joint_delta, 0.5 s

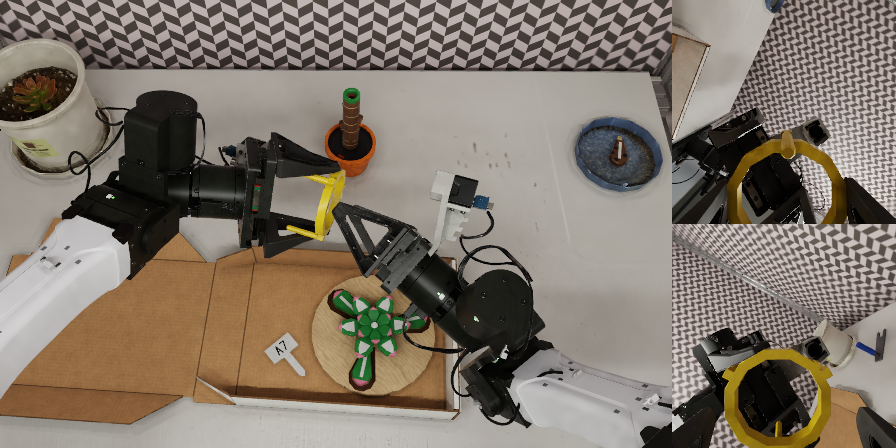R joints 37 87 31 67 -12 65, 321 -19 248, 65 74 17, 44 -18 -88, 93. L joints -21 93 69 -4 61 -93, 338 14 255, 7 -97 -23, 50 -17 85, 76. Camera -1 -5 851, 46 1 -89, 1 -100 0

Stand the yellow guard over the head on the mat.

R512528540492515503501 L500500500500499500484
